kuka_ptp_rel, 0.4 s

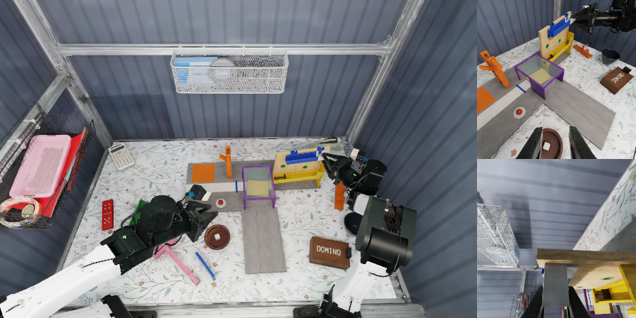R joints -23 108 55 39 -54 73, 479 -363 192, 85 52 -11, -3 -15 -99, 19. L joints -46 63 47 -11 4 1, 244 35 249, 57 -69 -44, -76 -65 4, 25. Camera -113 -45 925, 63 0 -78, -2 -100 -1

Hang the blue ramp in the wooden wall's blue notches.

R: PTP_REL {A1 0.02, A2 0.20, A3 0.62, A4 0.53, A5 0.01, A6 0.31}
R: GRIP(0.0)
L: GRIP(25.2)
